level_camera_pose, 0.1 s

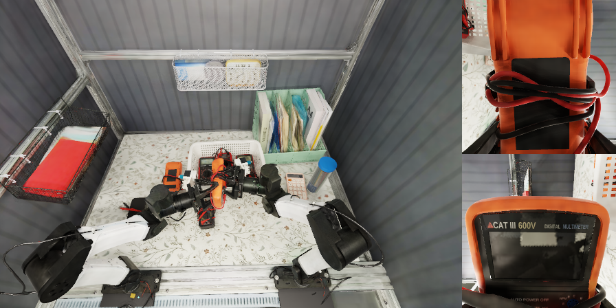R -43 652 401, -99 2 17, 2 100 -3, 76. L -58 650 359, 93 1 36, 0 -100 1, 74. Camera 873, 0 78 63, 100 0 0
R489663350401502517502600497076 L485663340593501536500400501074

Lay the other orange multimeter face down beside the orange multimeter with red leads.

R489663350401502517502600497041 L485663340593501536500400501033
